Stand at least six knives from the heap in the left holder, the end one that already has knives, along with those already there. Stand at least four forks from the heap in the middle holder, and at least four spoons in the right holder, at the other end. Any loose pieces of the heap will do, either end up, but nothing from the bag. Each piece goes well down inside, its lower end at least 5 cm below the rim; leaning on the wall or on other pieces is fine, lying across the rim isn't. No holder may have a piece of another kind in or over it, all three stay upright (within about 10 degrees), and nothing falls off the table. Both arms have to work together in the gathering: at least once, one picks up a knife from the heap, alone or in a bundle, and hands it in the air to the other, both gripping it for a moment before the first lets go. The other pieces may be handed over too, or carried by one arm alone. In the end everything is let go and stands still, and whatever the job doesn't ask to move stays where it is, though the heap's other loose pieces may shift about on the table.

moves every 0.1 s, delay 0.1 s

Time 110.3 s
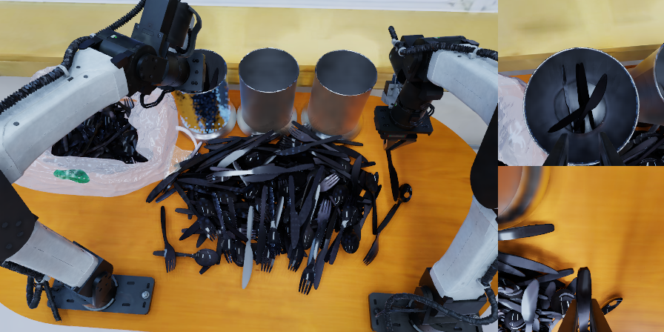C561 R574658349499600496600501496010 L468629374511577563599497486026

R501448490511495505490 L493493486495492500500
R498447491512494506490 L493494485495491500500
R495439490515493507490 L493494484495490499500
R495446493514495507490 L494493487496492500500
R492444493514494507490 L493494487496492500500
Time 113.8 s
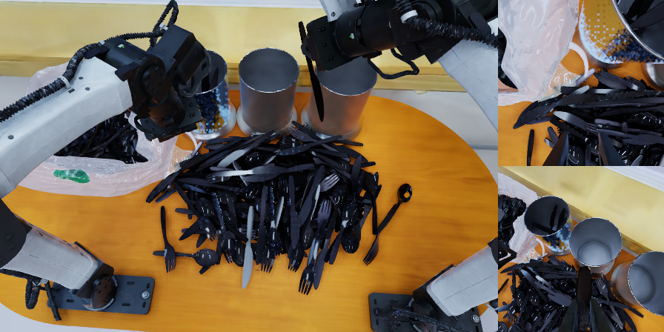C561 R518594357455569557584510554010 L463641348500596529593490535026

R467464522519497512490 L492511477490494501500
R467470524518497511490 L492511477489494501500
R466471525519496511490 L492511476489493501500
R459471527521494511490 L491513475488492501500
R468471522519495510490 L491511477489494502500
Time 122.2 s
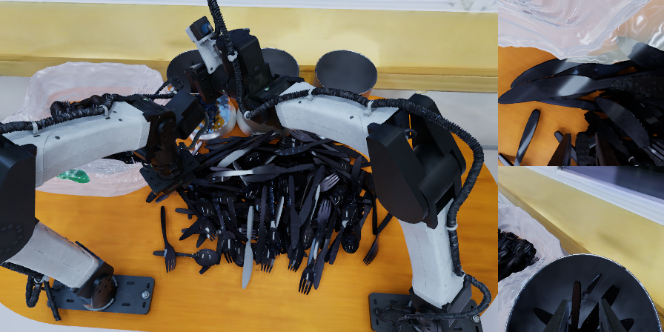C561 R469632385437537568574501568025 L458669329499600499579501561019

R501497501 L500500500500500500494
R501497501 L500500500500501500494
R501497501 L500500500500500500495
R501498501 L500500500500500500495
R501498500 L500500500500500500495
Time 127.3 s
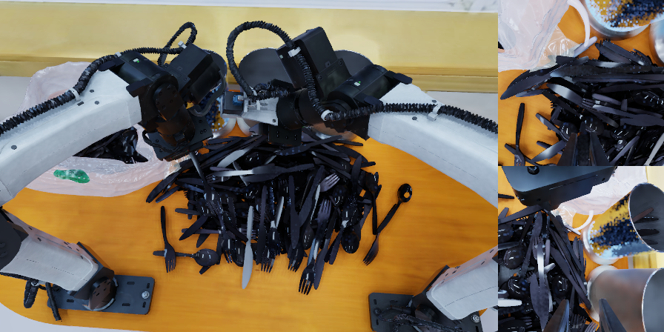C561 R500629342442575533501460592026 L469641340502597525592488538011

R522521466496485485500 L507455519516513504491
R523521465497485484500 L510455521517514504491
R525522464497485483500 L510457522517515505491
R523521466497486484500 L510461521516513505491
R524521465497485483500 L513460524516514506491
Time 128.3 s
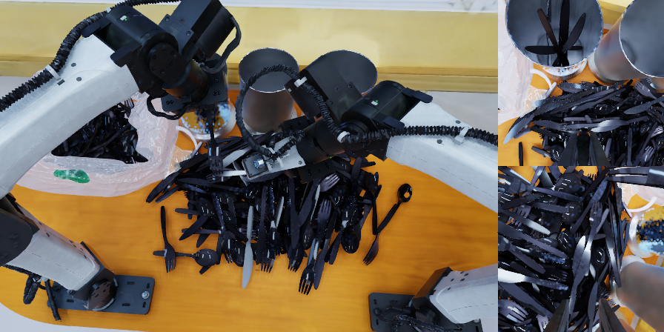C561 R512637325459589520461463584026 L479618353510586550599486505011

R528521466497486481500 L521457530520514502491
R530522467498486481500 L522455532521514502491
R529522468497487481500 L522456531520513501491
R531521466497487481500 L524455533521513501491
R531520467498486480500 L525454534522514501491
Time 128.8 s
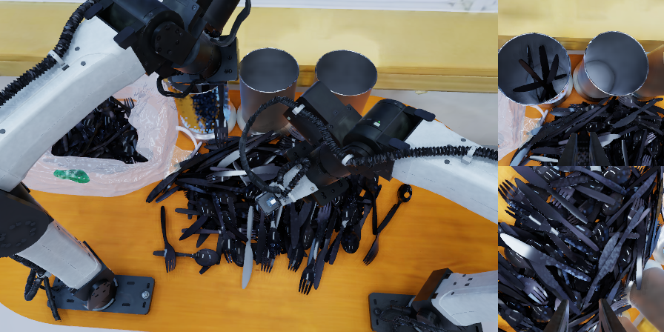C561 R517641316470594518443468576026 L486608361517579559599488488011

R530520469497488481500 L523456533521512500491
R532520468497487480500 L525456535522513500491
R534521467498487479500 L527455536522513500491
R533519469498488480500 L526457534521513499491
R534518469498488480500 L528460537521513498491
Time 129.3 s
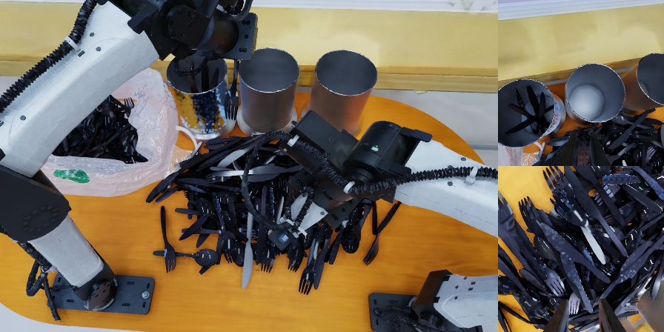C561 R523646306482597517427475564026 L496601371525569568595494471011

R534518470498488480500 L529463538521513498491
R534518471498488480500 L530464538520513497491
R533517473497490480500 L529471535518510497491
R531514478497492482500 L524476529515508496491
R530513480497493483500 L521478526513505495491
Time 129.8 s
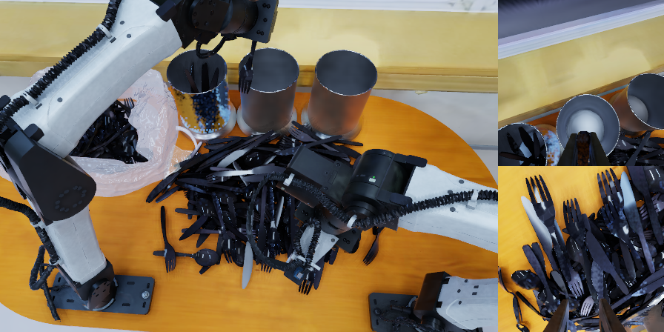C561 R528650299492598517417484554026 L505600382532561572591500459011

R529511482497494484500 L517478523512504495491
R528509483497495485500 L515476521511503495491
R525508486497496487500 L511474517511503495491
R525507487497497488500 L509474515510502494491
R525507487497497488500 L508476513510502494491
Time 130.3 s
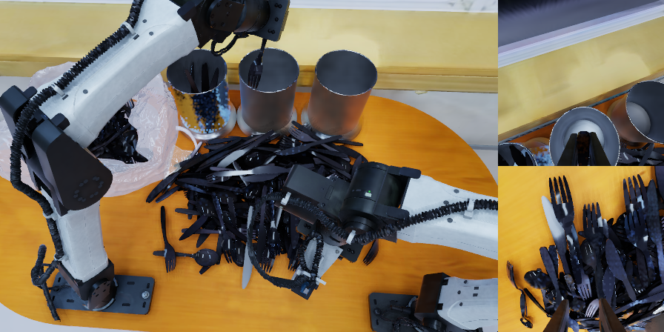C561 R530652296497598518414488549026 L509602386533560573590502457011

R525507486497496487500 L508479514509502495491
R525508486497496487500 L509483515509502495491
R526508486497497486500 L509487515508502496491
R525507488496498487500 L507485513508501496491
R524506490496498488500 L506484511507501496491
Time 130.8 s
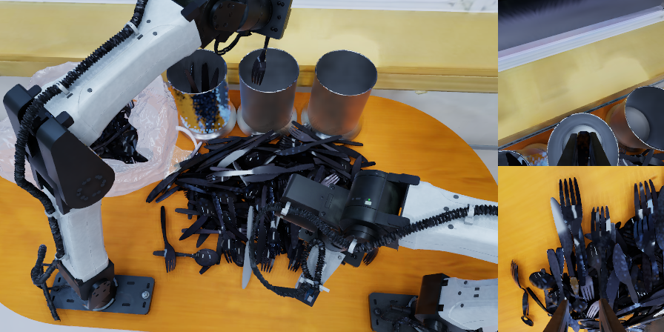C561 R531653294499598519412490546026 L510602387535558574590501457011

R523506491496499489500 L505484510507501496491
R523506491496499489500 L505484510507501497491
R523506491496499489500 L504483510507501497491
R523505491496499489500 L504484510507501497491
R521504492497499490500 L504483509507501497491
R516503494498499492500 L503484506506501497491
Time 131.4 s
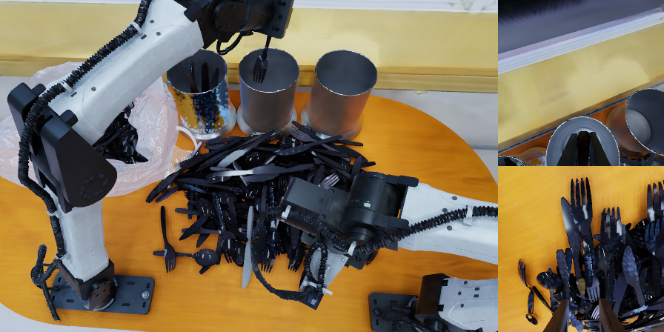C561 R534654293503598517411495546026 L511601389535556575590501457011

R512502495498499494500 L502486504504501497491
R507501497499500496500 L501491502502501498491
R503500498 L500495500
hold
L500502498
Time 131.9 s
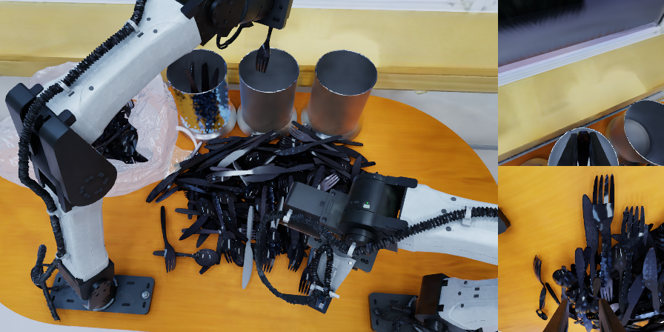C561 R537654292509598516411501545026 L511597390537552577590501456011

L500502498
L500502498
L500502499
L500502499
L500502499
L500502499
L500502499
L500502499
L500502499
L499502499
L500502499
R498499501 L500502499
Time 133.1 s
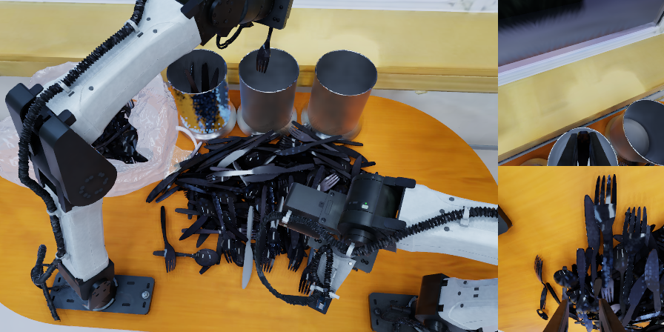C561 R537654292509598516411501545026 L511597390538552577590501456011

hold
hold
hold
R499505501498499502500 L500511501500499500509
R500510502497499503500 L500522502
R501516502495498503500 L500536503
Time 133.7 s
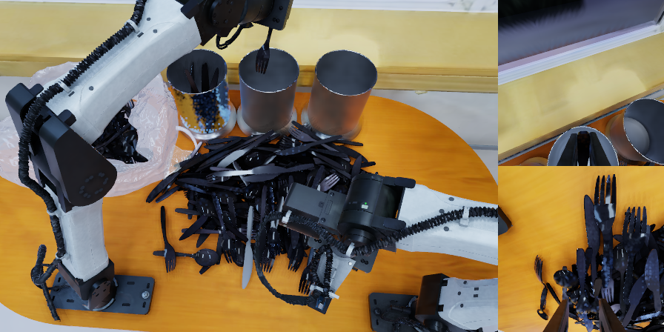C561 R537655293509598516411500546026 L512604390536555575590502456011

R504521501494497503500 L499540503
R503521498493496503500 L499523503505499496500
R500519497493495504500 L500512503508499494500
R498519497494496504500 L500505503509499492500
R498517497495496504500 L499501502509499492500
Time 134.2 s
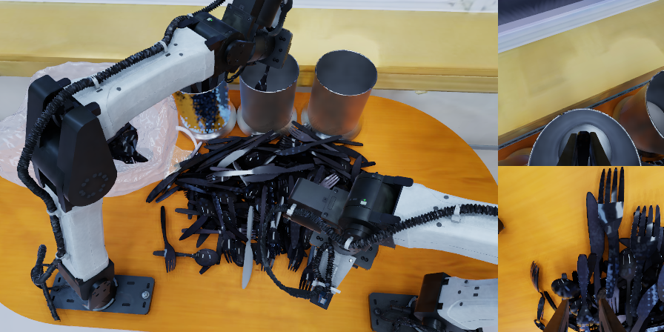C561 R539660294507599512411501545026 L512625390534560572589503455011

R499517496495497503500 L499499502509499493500
R498515496496497503500 L499494502509499492500
R499514496496498502500 L499493502509499493500
R499512496496498502500 L499489501508499493500
R500511496496498501500 L499488501508499494500
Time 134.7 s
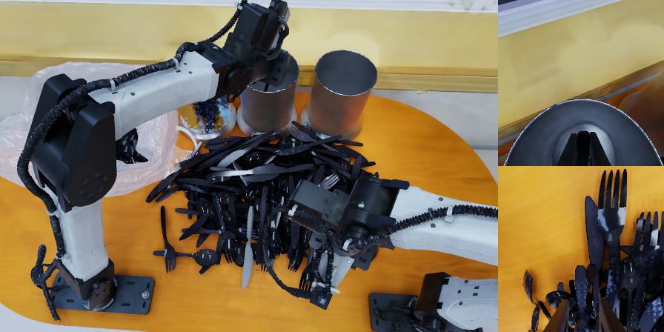C561 R538664294506599512410500545026 L512634390535559573590503456011

R500511496496498501500 L499488501507499494500
R501511496496498501500 L498491500506499495500
R502511495496498501500 L497492500505499496500
R502510495496498501500 L497491500505499496500
R502510495496498501500 L497492500505499496500
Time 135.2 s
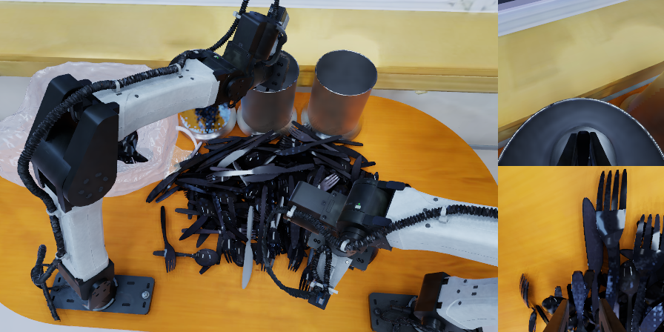C561 R538665294506599512410500544026 L512636391536556575590502456011

R501510496496498501500 L497495500504499497500
R502510496496498501500 L497495499504499497500
R502510495496498501500 L497494500504499497500
R502510495496498501500 L497495499504499497500
R502509495496498501500 L497494499503499497500
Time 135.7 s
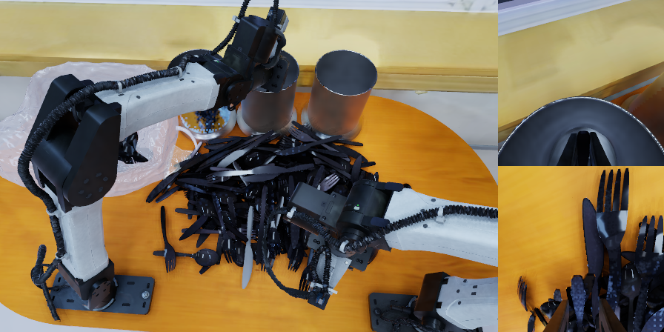C561 R538666294506599512410500544026 L512637391536555575590502456011

R501508495496498501500 L497493500503499498500
R502508495496498501500 L497492500503499498500
R502507495496498501500 L497492500503499498500
R502506496496498500500 L497492500503499498500
R500503497 L497492499503499498500
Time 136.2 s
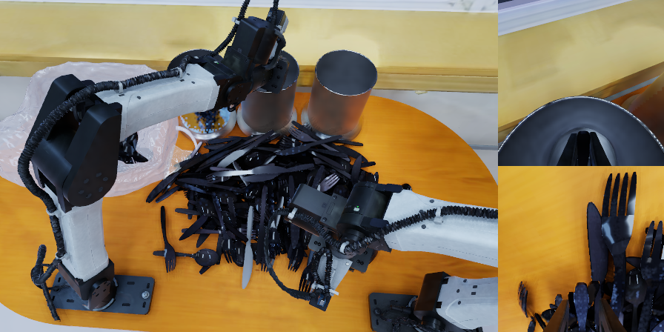C561 R538668293505599509410501543026 L512637391536555575590501456011

R499501498499499501474 L497492499503500498515
R500501499500500500474 L498490499502500498515
R500500500500500500490 L498490499502500498509
R500499500500500500490 L499492500
R500499500500500500490 L499495500
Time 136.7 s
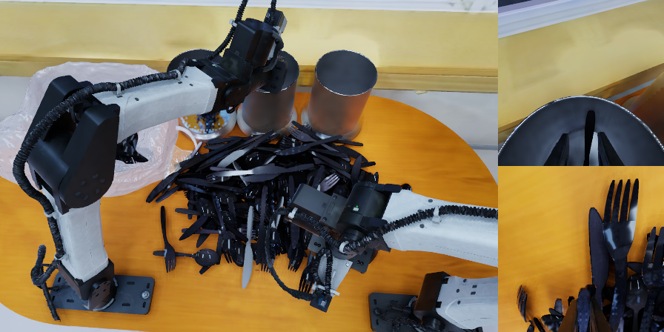C561 R538669293505600508410501543010 L512636390537552577590501456025

hold
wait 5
R501494501 L498492499
R502488501500501501490 L496484497
R503476504500504502490 L490476486499503503500
R504465506501507504490 L483472476498506507500
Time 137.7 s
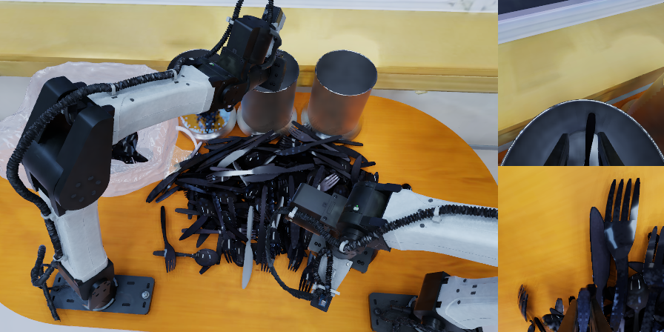C561 R539667293505600507410501544010 L511632390538551577590500456025

R504457510501511508490 L480479468496512512500
R507456511500515509490 L479493463494516516500
R509457514499519510490 L479512460491519520500
R507457516498520512490 L481525458490521523500
R505469509498515509490 L488526468490516519500
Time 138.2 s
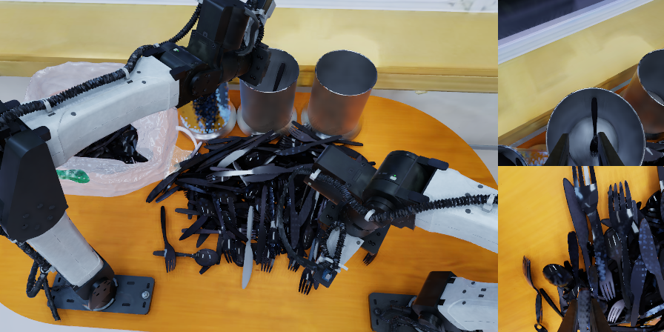C561 R540652300494599510420489559010 L502621379542555572582511443025

R503468510498515510490 L489524467491517518500
R502466512497517511490 L487522465492518518500
R501470512498515510490 L489519471493515515500
R499468515499516511490 L488517468493516515500
R498468516497517512490 L487519466492517516500
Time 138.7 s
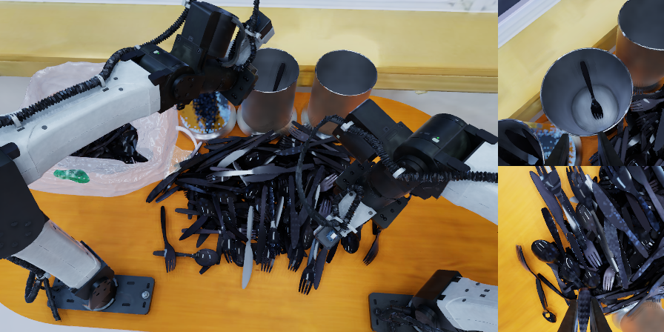C561 R541642307484598511434481572010 L498624370544565562568521430025

R498473514498515510490 L489520470492514514500
R495471518497516511490 L488521467492515515500
R495472519496517512490 L487522464492517517500
R496475518497515511490 L489522468492514515500
R493472520497516512490 L489521465491516515500
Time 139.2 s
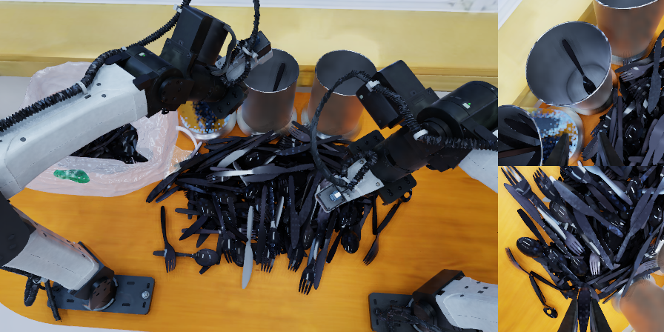C561 R541631316474595515453474584010 L493627361542573554553528420025

R491471522496516513490 L489523462491517516500
R492474520497515512490 L491522466491515514500
R491473523497516513490 L491522462491516516500
R489471524496517515490 L492523459491518517500
R490474523497515513490 L493521463492516515500
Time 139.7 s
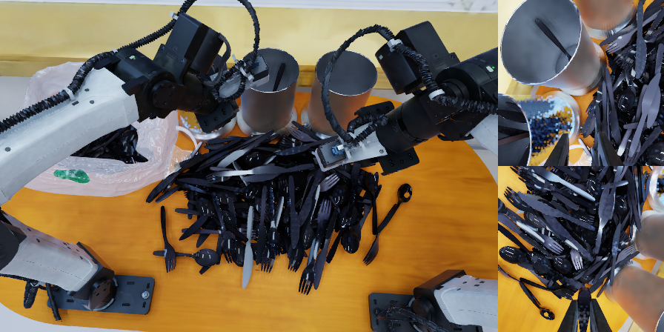C561 R539622324465592518471471591010 L490630353539580545536532412025

R488473525497515514490 L490522461491516516500
R486471527497516515490 L489523460491517517500
R487473525498515514490 L490522464491515515500
R486473528497516515490 L490523462491515516500
R484471530497517516490 L489523461492516517500
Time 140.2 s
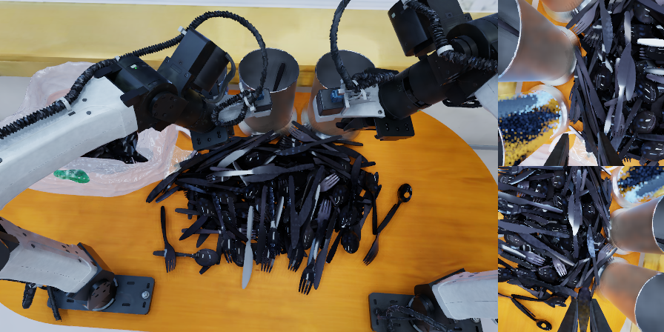C561 R537614333456587521491472596010 L488634343534587536517532407025

R485473530498515515490 L489521463492514516500
R483472532498515516490 L488521463492515518500
R481470535498516518490 L486521464493515519500
R481471534500514516490 L487521466493513518500
R480471537500515517490 L487522465493513519500
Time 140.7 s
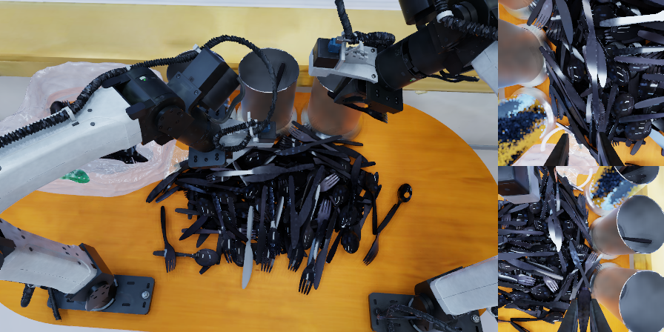C561 R532606343448582526512477597010 L489638332529592527496530405025

R478470539500516518490 L486523464493514520500
R479471538501515517490 L486522467493513519500
R477471540501515518490 L486524466493513520500
R474471541500515519490 L487525466493513521500
R474471540501513519490 L488525467493513521500
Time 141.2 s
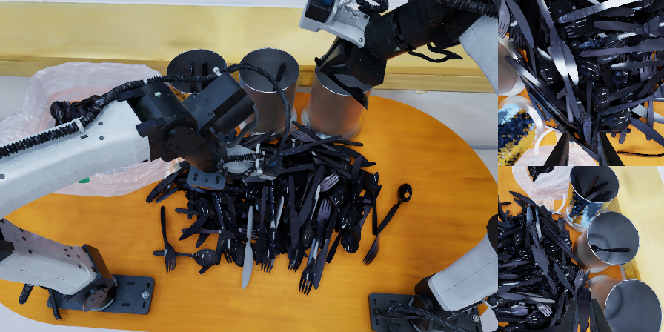C561 R526600355442574533531483594010 L489641323522595522478527406025

R471472542501513520490 L489527468492513523500
R469473542501513520490 L489529469492513524500
R469473541502512519490 L490526471493513523500
R465476542502512520490 L492522471494513523500
R462478542503511520490 L494519473494513522500
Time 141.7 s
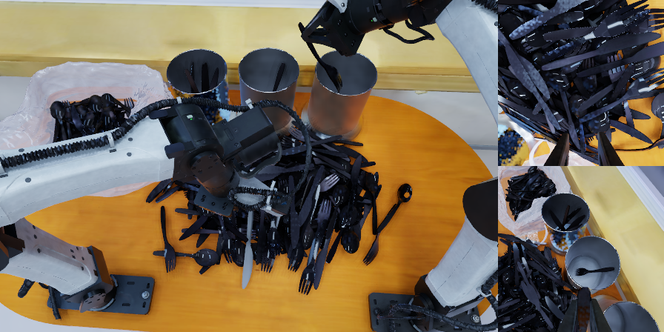C561 R519597368436566540548494587010 L491648313511598516460519411025

R462479543503511520490 L497517474495513522500
R464483541504508517490 L497514478495511520500
R470485536505506514490 L495511482496510519500
R474486530506505511490 L493509485497508518500
R477486525507504509490 L491509487497507517500
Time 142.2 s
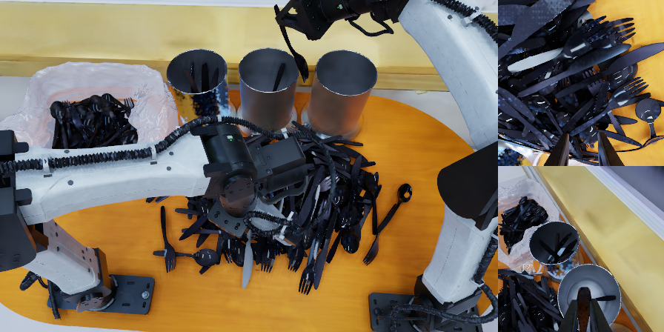C561 R510599380432559544556503582010 L495652306502599513447512416025

R479485522507503508490 L490508488497507516500
R484483519507502506490 L488507490497505515500
R487485518507502505490 L488507491497505515500
R488488516507502505490 L488507491497504515500
R488492515506502504490 L489507491497505515500
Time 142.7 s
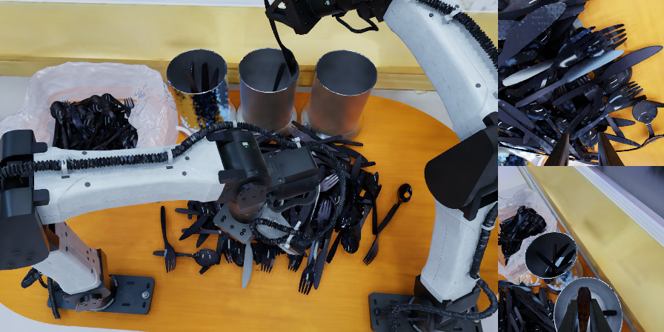C561 R507599383431556545557504582010 L497653304499599512443509418025

R487494516506502504490 L488507491497505515500
R486497516505502504490 L488507491498505515500
R487496515505502504490 L487506491498504515500
R488493513506502504490 L487506492498504514500
R490491512506502503490 L486505493498503513500
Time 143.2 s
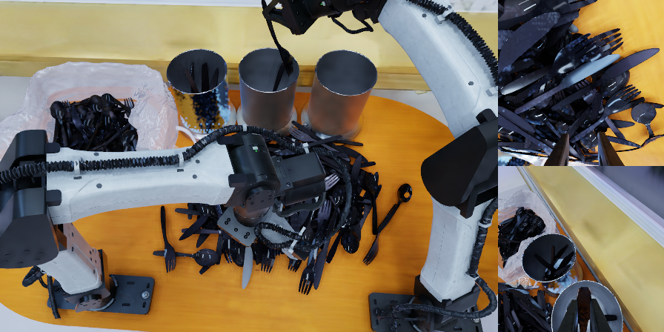C561 R505600385430556545557504582010 L498653303497599512440508420025

R490492511506502503490 L485505494498503513500
R491492511505502503490 L485505494498503513500
R491492511505502503490 L485505494498503513500
R492493510505502503490 L485505495498502512500
R495492508504502502490 L486503496498501510500
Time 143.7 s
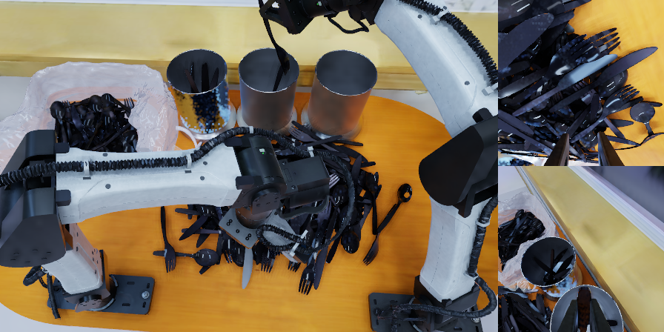C561 R503601387430554546557504582010 L497655302492599512439504421025

R498490506504501502490 L488500497498500507500
R500493503 L491499497499500504500
R500496501 L494499498
R501499500 L497500499
hold
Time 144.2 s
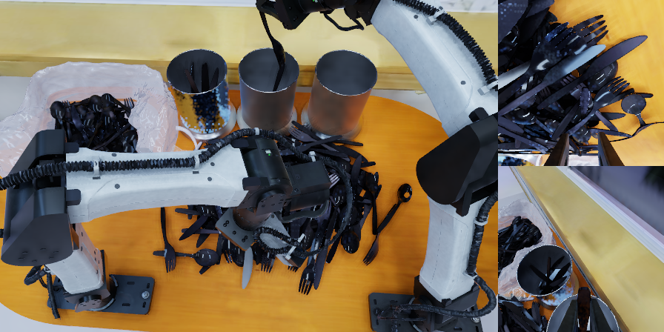C561 R502598388430551549558502581010 L494655302486598511438499421025

hold
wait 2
R500510500500500500509 L499506501
R499520500 L498512501
R498535500 L496519502
R499536498 L497523503
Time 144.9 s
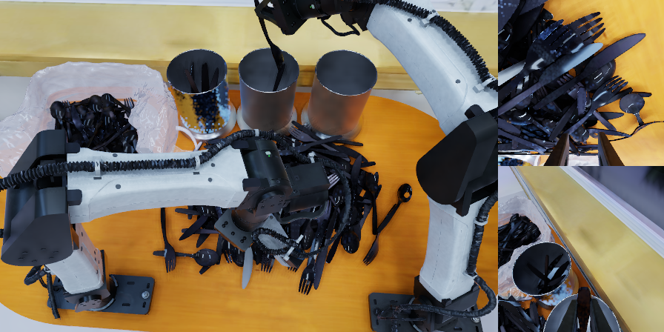C561 R502608389431555547558504581011 L493657301484598510438498421025

R500517497504500502500 L500520504
R500506498508500503500 L504518505501501496500
R499503498509500504500 L505518505501501496500
R500504497508500503500 L504517505501500497500
R499507498507500503500 L504516505501500497500
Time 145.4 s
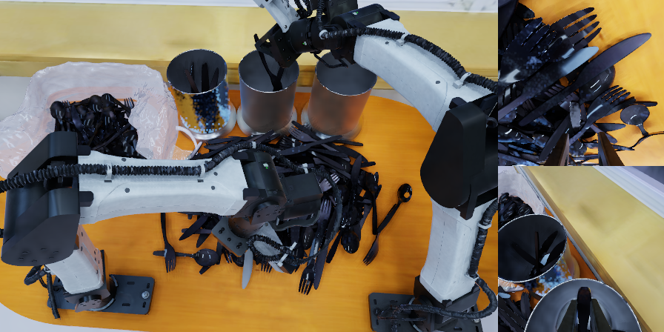C561 R502625389431556546558505581011 L492663301484598510437498423025

R499505498507500503500 L504515505
R499504498506500503500 L503515505
R500497497506500502500 L503514505
R499494497505500502500 L502513504
R500496497505500502500 L502513504
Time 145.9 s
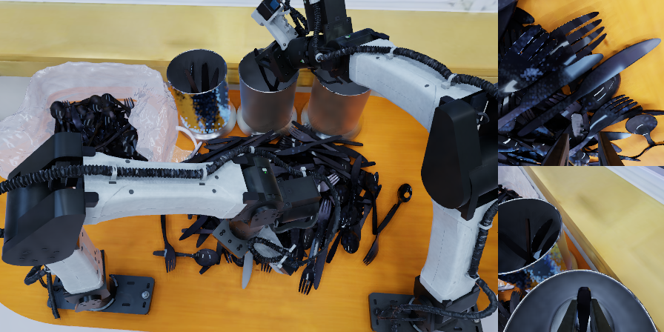C561 R502632390431554548558504581011 L492665301486598511436499423025

R500499495503500502500 L501513504
R500500495 L501512504
R500496495 L501511504
R500497496 L501512504
R500500495 L500513504
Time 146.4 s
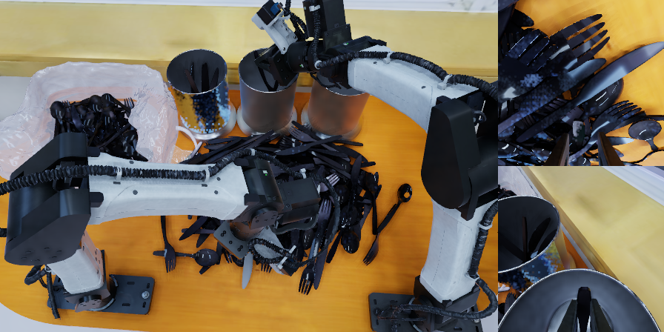C561 R502634390430553549559503581011 L493666301486598511436499423025

R500501494 L500513504
R500500494 L500512504
R500500495 L501511504
R500499495 L500510504
R500499494 L500510504
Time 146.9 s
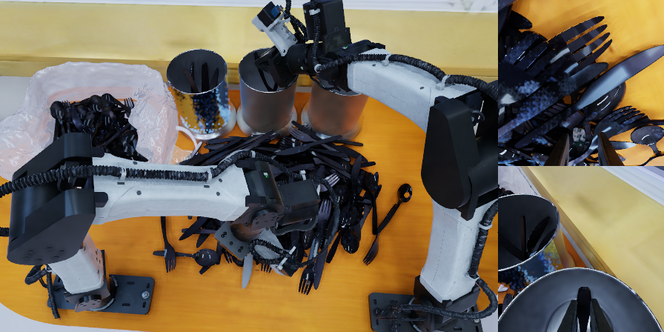C561 R502635390430552549559502581011 L493668301486598511436499423025

R501499494 L500509504
R501499494 L499509504
R500499494 L500507503
R501499494 L501504502
R500497495501499500515 L502501501500500499476
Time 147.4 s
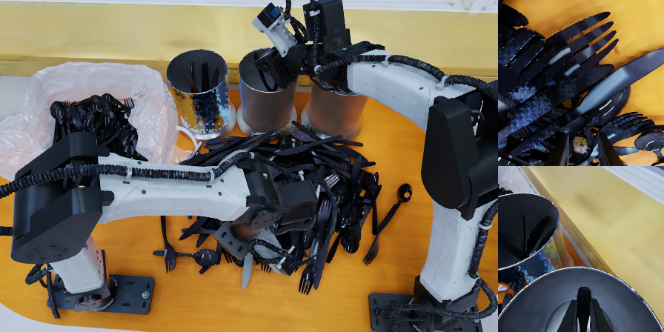C561 R502637390430553549559503581011 L492670302486598511437499422025

R500493496501499500515 L500500500500500500476
R499490497502499501509 L499500500500500500490
R500491498 L499500500500500500491
R500494498 L499500500500500500491
R500498499
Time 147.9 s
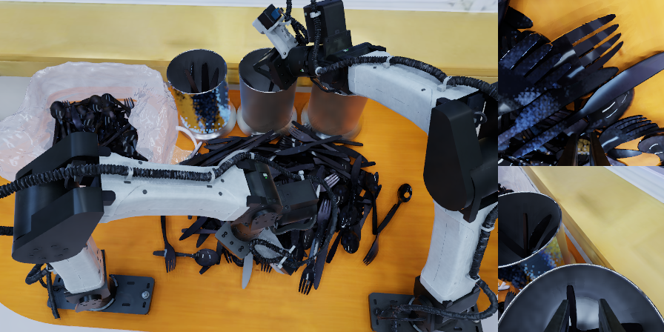C561 R502635389430552549558502581025 L493670302486598511437500423011

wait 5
R501492498 L499494500
R504483495 L498488500500499499491
R513475485501496496500 L494477503500497497491
R521469476502493493500 L491465506500496495491
R525474470503488489500 L488453510500493491491
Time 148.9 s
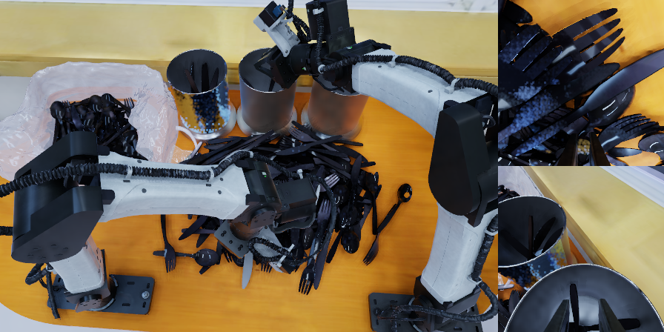C561 R503630385430552548556500583025 L491668304487599511439500421011

R528484469503485486500 L486447512500491488491
R525499475501486487500 L489454509500493489491
R523506475500486486500 L491456509499492488491
R521505474500485486500 L492456509498492486491
R520501474501485487500 L494455511498491485491
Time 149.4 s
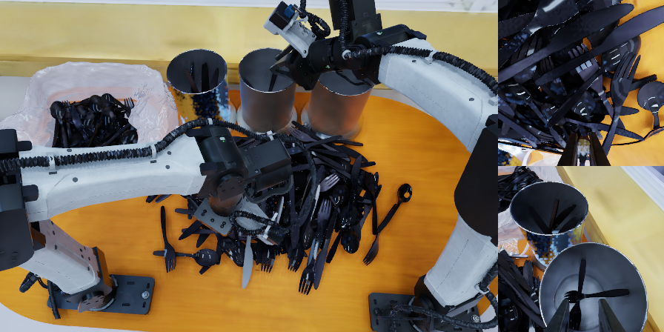C561 R511627376431560539542489590025 L486655311497599512450509414011

R522499473502485487500 L496451514498491483491
R523498472503484487500 L498450515498492482491
R521499473502485488500 L498454513498493483491
R521501471502485487500 L500453514499493482491
R522504470501484487500 L503451515499492482491
